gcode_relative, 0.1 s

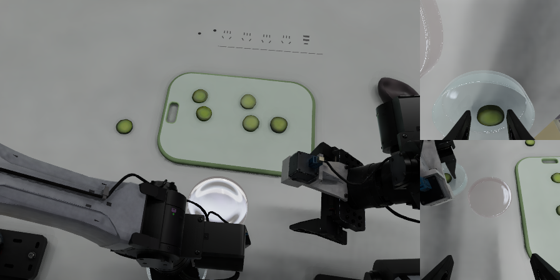R 130 -180 97, 0 69 -72, 100 0 1, 89. L 15 -1 20, -1 0 -100, -92 -38 1, 42. Camera -98 -79 723, 44 7 -89, 14 -99 -1

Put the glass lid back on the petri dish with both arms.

T1 G91 G1 X0.0 Y0.0 Z0.0 A0.0 B0.0 C0.0 S90.0
T2 G91 G1 X0.3 Y2.4 Z8.2 A0.2 B-0.1 C-0.7 S43.5
